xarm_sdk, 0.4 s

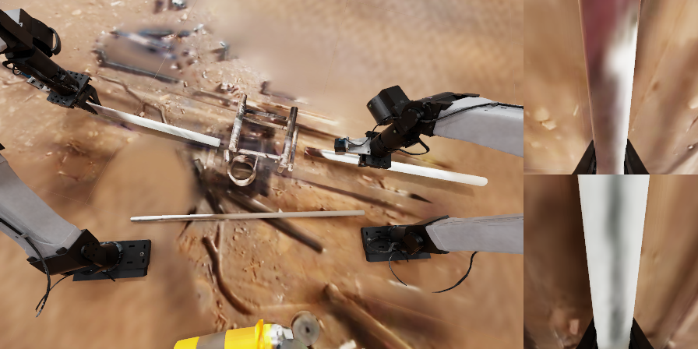R 238 -338 23, -7 -4 -100, 97 -25 -5, 26. L 442 499 38, -2 4 -100, 95 -30 -3, 25. Camera 76 8 554, 24 -5 -97, -5 -100 3
right.set_servo_cartesian([238.0, -337.5, 22.9, -176.9, 3.3, 75.8])
right.set_gripper_position(231)
left.set_servo_cartesian([441.5, 498.9, 38.2, -178.1, -1.8, 72.2])
left.set_gripper_position(221)

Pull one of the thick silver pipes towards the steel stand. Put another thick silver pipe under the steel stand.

right.set_servo_cartesian([250.8, -338.3, 25.5, -179.9, 3.6, 73.5])
right.set_gripper_position(0)
left.set_servo_cartesian([448.6, 481.9, 49.5, -179.4, -2.8, 73.7])
left.set_gripper_position(0)
